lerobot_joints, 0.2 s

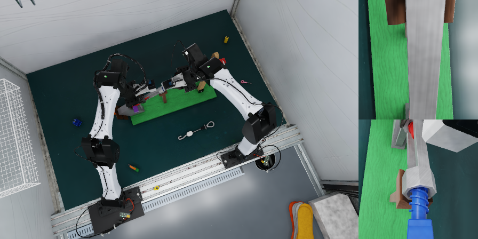R joints 17 100 91 -53 -31 -73, 373 -96 199, 22 60 -77, 95 4 31, 18. L joints -25 130 126 -83 25 68, 382 53 137, -12 -41 -90, -99 7 9, 28. Camera 9 12 1093, 23 -8 -97, -34 -94 0
{"right_j1.pos": 17.4, "right_j2.pos": 100.3, "right_j3.pos": 90.8, "right_j4.pos": -53.4, "right_j5.pos": -30.7, "right_j6.pos": -73.3, "right_grip.pos": 20, "left_j1.pos": -24.6, "left_j2.pos": 129.8, "left_j3.pos": 126.0, "left_j4.pos": -82.6, "left_j5.pos": 25.0, "left_j6.pos": 67.9, "left_grip.pos": 31}

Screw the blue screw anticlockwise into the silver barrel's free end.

{"right_j1.pos": 18.7, "right_j2.pos": 95.4, "right_j3.pos": 81.9, "right_j4.pos": -39.7, "right_j5.pos": -27.9, "right_j6.pos": -90.3, "right_grip.pos": 0, "left_j1.pos": -24.6, "left_j2.pos": 129.8, "left_j3.pos": 126.1, "left_j4.pos": -82.7, "left_j5.pos": 25.0, "left_j6.pos": 67.9, "left_grip.pos": 0}
